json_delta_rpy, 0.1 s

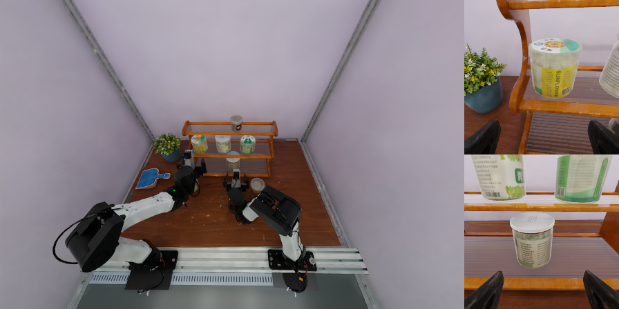R 377 -67 97, 100 -2 -6, -2 -100 0, 90. L 410 151 190, 98 5 -17, 5 -100 0, 89. Camera -51 -62 780, 64 2 -77, 0 -100 -2

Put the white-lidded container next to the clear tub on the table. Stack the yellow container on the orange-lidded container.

{"right": {"position": {"x": 3.4, "y": 1.4, "z": -0.2}, "rotation": {"roll": 0.0, "pitch": -0.3, "yaw": 0.4}, "grip": 1.00}, "left": {"position": {"x": 3.5, "y": -1.3, "z": 2.8}, "rotation": {"roll": -0.1, "pitch": 0.1, "yaw": -0.1}, "grip": 1.00}}
